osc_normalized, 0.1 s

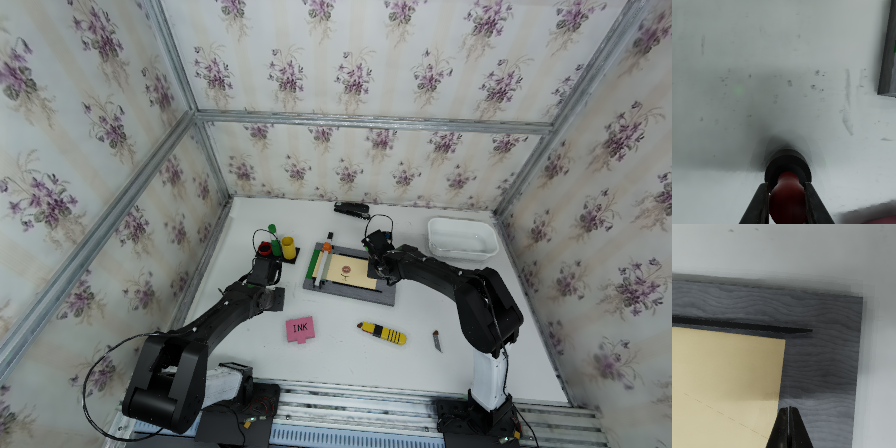R 392 -66 61, 47 -2 -88, -5 -100 0, 0. L 263 274 54, 42 1 -91, 2 -100 0, 23. Camera -127 58 889, 65 4 -76, 7 -100 1

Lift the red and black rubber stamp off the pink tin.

[0.000, 0.000, 0.000, 0.000, 0.000, 0.000, 1.00, 0.000, 0.000, 0.000, 0.000, 0.000, 0.000, 0.03]
